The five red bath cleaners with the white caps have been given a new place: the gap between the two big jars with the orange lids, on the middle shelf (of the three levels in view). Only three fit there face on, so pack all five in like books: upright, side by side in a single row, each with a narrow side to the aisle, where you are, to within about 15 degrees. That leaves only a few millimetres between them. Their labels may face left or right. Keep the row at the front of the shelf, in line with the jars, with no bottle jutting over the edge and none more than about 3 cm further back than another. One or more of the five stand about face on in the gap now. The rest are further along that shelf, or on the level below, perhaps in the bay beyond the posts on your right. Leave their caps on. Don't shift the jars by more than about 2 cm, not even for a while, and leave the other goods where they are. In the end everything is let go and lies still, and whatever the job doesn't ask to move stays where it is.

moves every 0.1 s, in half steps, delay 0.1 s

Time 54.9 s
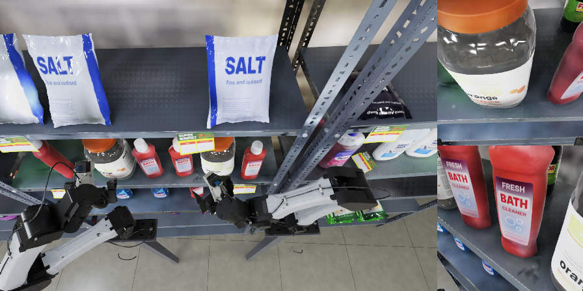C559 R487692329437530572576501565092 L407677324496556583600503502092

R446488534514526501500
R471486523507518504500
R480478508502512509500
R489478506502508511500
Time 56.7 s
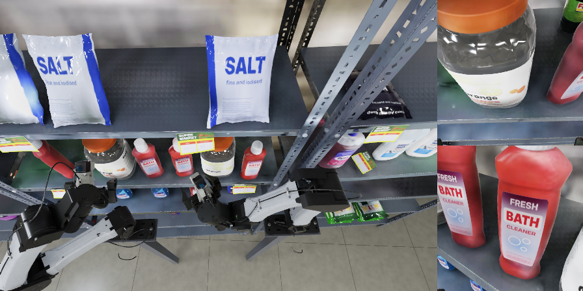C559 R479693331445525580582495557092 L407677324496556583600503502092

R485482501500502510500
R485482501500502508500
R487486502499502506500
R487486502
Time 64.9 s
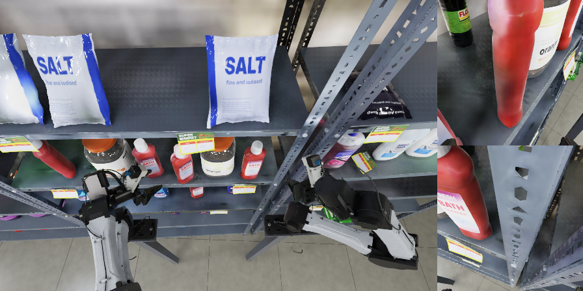C559 R568678331468560574592500540083 L446694333575533557561498421073

R504478503505504507500 L504484499504504499500
R502478502505502507500 L505484497506504499500
R502478502505502507500 L505484497504504499500
R502478502505502507500 L504484499504504499500
R502478502505502507500 L504484499504504499500
R502478502505502507500 L504484499504504499500
R502478502505502507500 L504484499504504499500
R501482504505502505500 L504484499504504499500
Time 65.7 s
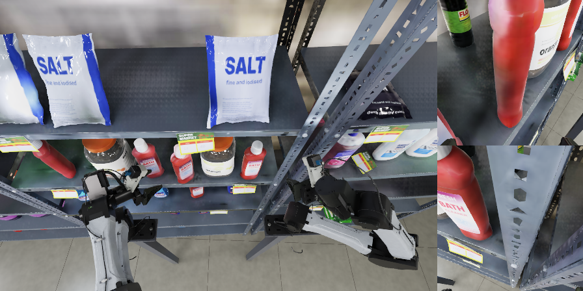C559 R568677331467559574592501540083 L446694333575533557561498421073

R502488502 L504484499506504499500
R502494502 L504484499506504499500
R502494502 L504486499506502499500
R502494502 L504486499506502499500
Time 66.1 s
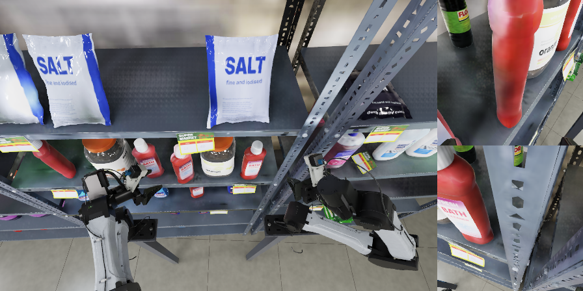C559 R568676331467558575592501539083 L447694333575533557561498421073

R502494502 L502488498
R502496502 L502490498
L502490498
L502490498
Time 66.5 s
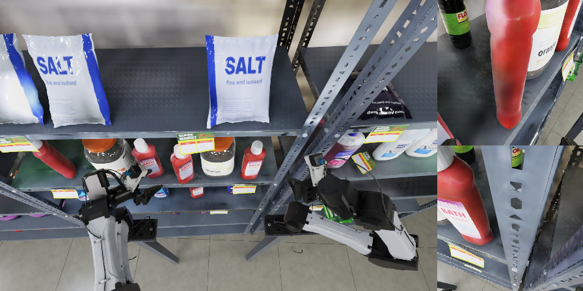C559 R569676331467557575592501539083 L447693333575533557561499420073

L501504504495496497500
L502518511486490497500
L512518523486488497500
L520522533482486496500
L526528542476484495500
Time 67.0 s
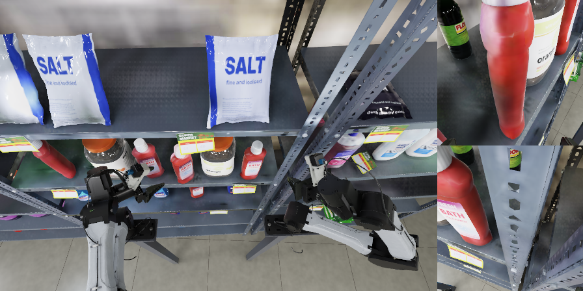C559 R569675331468557576592501538083 L451690335578530555556506418073

L529536549474482497500
L532542552474482499500
L534544552478484500500
L531534547484484501500
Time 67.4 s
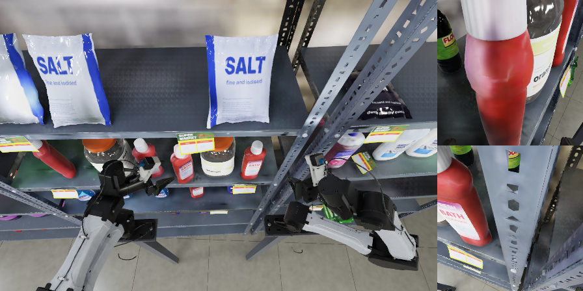C559 R569675331468557576592501538083 L459690341580530552554502416073

L528528541487486502500
L523514535494486501500
L521500535498488502500
L514496529498490500500
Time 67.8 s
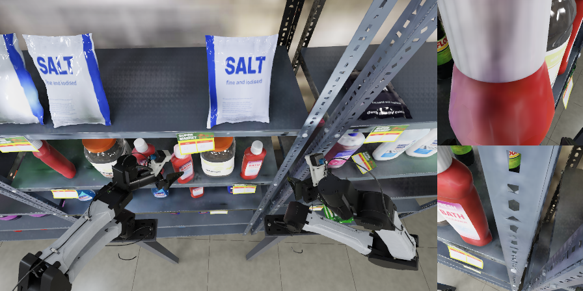C559 R569675331468557576592501538083 L466692346580531551554499416073

L513492527500490500500
L506488520504492499500
L500492512504494501500
L496492509504494501460
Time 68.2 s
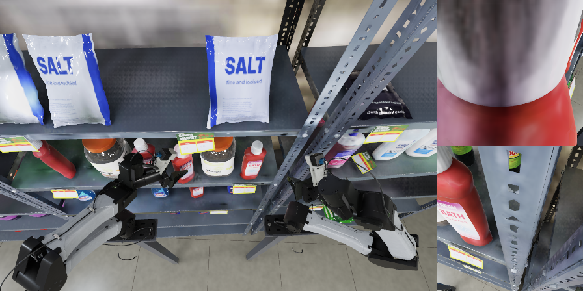C559 R569675331468557576592501539083 L469693348579533551555498416073

L496492509504494501460
L496492507502494498460
L496492507502496498460
L496492507502496498460
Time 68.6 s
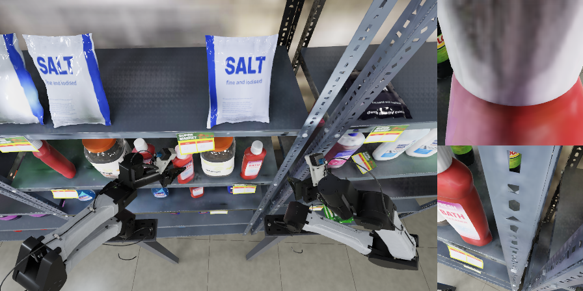C559 R569675331468557576592501538083 L468693348579533552556499417045

L497492505502496498460
L496458511510488492490
L494424517519478488490
L494424521515470487490
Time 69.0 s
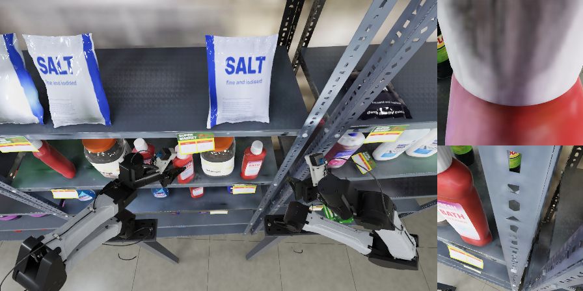C559 R569675331468557576592501538083 L469693348578533553557498418045

L489420522515466485490
L489420526516462483490
L490420529518460481490
L492424529516458481490
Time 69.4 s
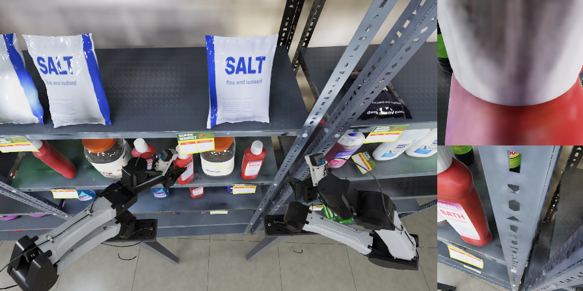C559 R569675331468557576592501538083 L469693348572535561565498424045

L494424531516458481490
L491422533514456480490
L491418533515454478490
L489418533515452478490
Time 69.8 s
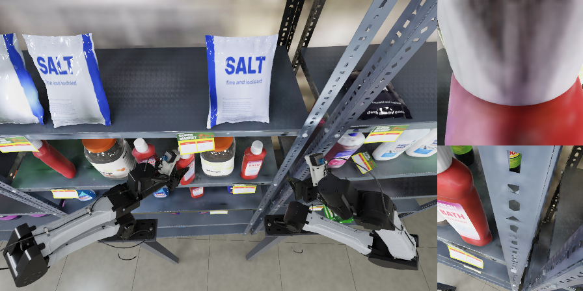C559 R569675331468557576592501538083 L471693347564535569574499432045

L489418533515450477490
L487420532513448476490
L485422532513446476490
L486424530513444476490
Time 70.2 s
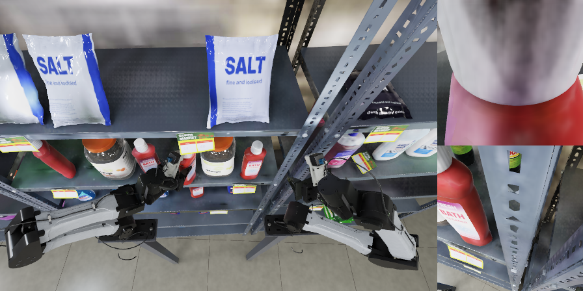C559 R569675331468557576592501538083 L473693348551535579584501445045

L486426528513442474490
L485428525513438474490
L483430525513434474490
L483430523516432473490
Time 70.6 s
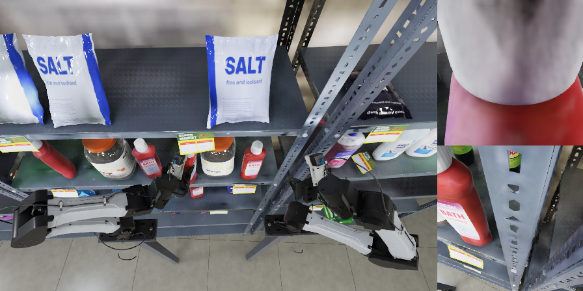C559 R569675331468557576592501538083 L474693348537535586591502460045

L485430522518430473490
L487428524522434474490
L488428528524436474490
L486426540526442475490
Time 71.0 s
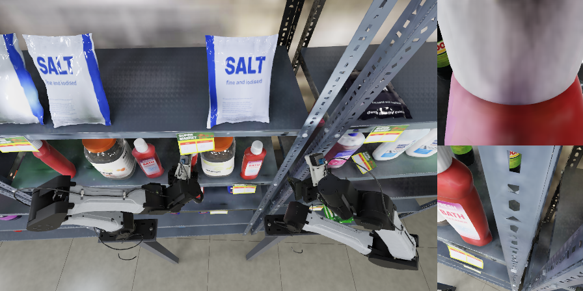C559 R569675331468557576592501538083 L476693349513535593599505484045

L485426544528448475490
L484426540527458477490
L479426541526462483490
L482428539528468485490
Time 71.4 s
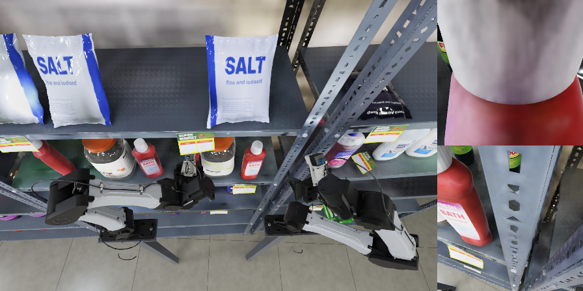C559 R569675331468557576592501538083 L478693352503535594600503496044

L484430538527470487490
L482430529527474489490
L484432527524476491490
L488432528522478490490
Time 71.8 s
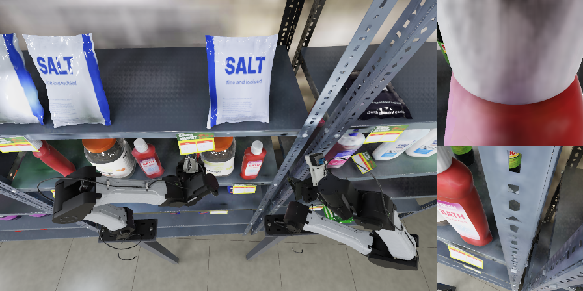C559 R569675331468557576592501538083 L479692354499534594600502500044

L492434531520480490490
L488436528520482490490
L485438523520482490490
L486438520520484492490
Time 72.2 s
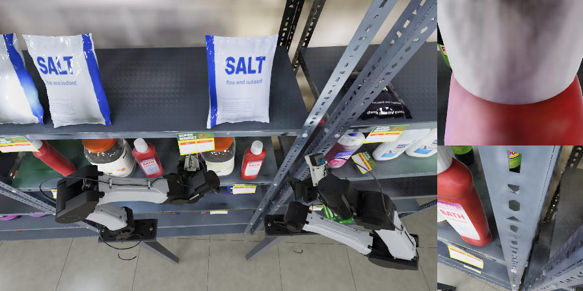C559 R569675331468557576592501538083 L479692356498534594600501502044

L486438518520484492490
L486438518520484492490
L486438518520484492490
L486438518520484492490
L486438518520484492490
L486438518520484492490
L476450516524480493490
L467466510526476493490
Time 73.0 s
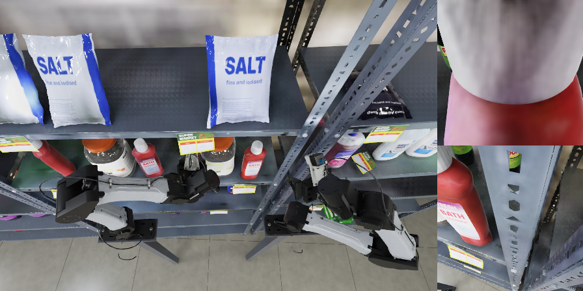C559 R569675331468557576592501538083 L479691357497533594600500503044

L471480504521480496490
L473496501516484499490
L491516494504494503490
L500534490493504507490
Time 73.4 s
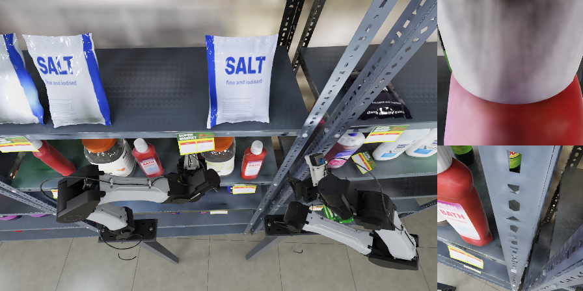C559 R569675331468557576592501538083 L479690358495529595600497506044

L498530491494504507514
L495518493497502504508
L491512494501498504506
L491516494
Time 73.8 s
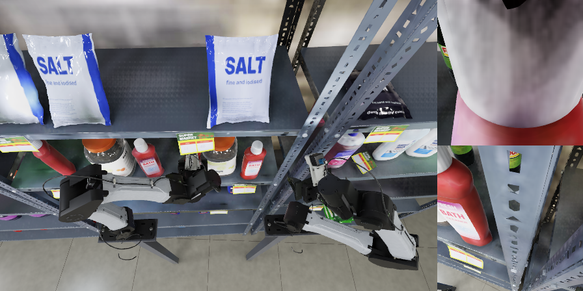C559 R569675331468557576592501538083 L480692357496532595600498505053

L491516494
L491516494
L491516494
R470514498490492500500 L490506480502500500500
R440528496480486498500 L488498467503498495500
R403536496474480499500 L483506441503504495500
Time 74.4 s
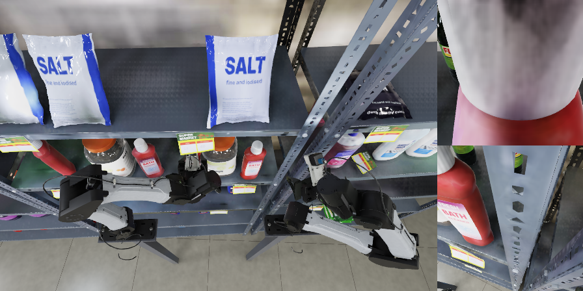C559 R567675331466558574592502540083 L479692356496531595600499505052

R385546495470476496500 L482510427502508492500
R378548496477478493500 L471516414491516492500
R380544498485486495500 L455526409483520492500
R385542501495496495500 L413522437469510492506
